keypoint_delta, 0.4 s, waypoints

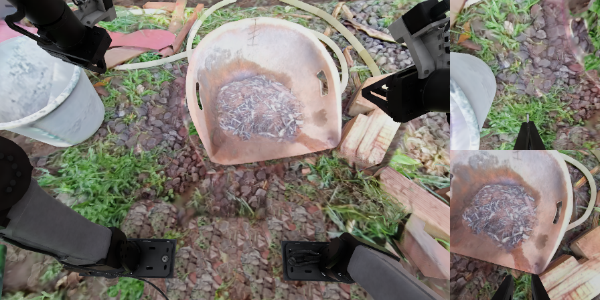R 262 315 241, -27 75 60, 92 1 40, 19. L -269 345 328, -4 98 17, 95 8 -29, 1. Camera 590, -1 93 37, 100 2 0

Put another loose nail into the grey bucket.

R500500500496500498504500502 L331489484473497511482494508
